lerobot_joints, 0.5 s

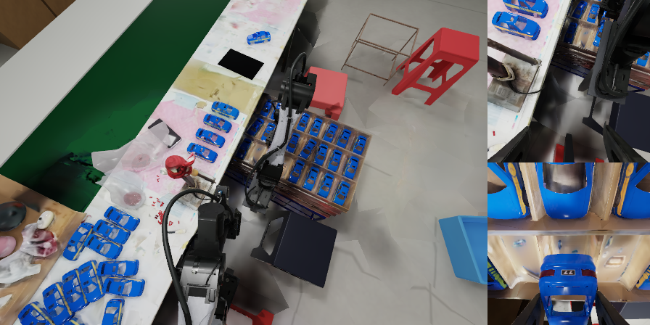R joints -85 129 46 -18 -1 9, 26 -460 90, 2 18 -98, -100 7 0, 50. L joints -71 63 49 -40 3 2, 88 -51 397, 15 -58 -80, -96 -27 1, 69. Camera 0 0 1026, 14 -33 -93, -92 -39 0
{"right_j1.pos": -85.1, "right_j2.pos": 128.8, "right_j3.pos": 45.7, "right_j4.pos": -17.6, "right_j5.pos": -1.2, "right_j6.pos": 8.7, "right_grip.pos": 55, "left_j1.pos": -71.4, "left_j2.pos": 62.9, "left_j3.pos": 49.0, "left_j4.pos": -40.3, "left_j5.pos": 2.7, "left_j6.pos": 2.3, "left_grip.pos": 75}

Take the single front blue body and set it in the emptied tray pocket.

{"right_j1.pos": -85.4, "right_j2.pos": 137.5, "right_j3.pos": 47.4, "right_j4.pos": -10.9, "right_j5.pos": -1.1, "right_j6.pos": 8.5, "right_grip.pos": 43, "left_j1.pos": -71.4, "left_j2.pos": 62.9, "left_j3.pos": 49.0, "left_j4.pos": -40.3, "left_j5.pos": 2.7, "left_j6.pos": 2.3, "left_grip.pos": 76}
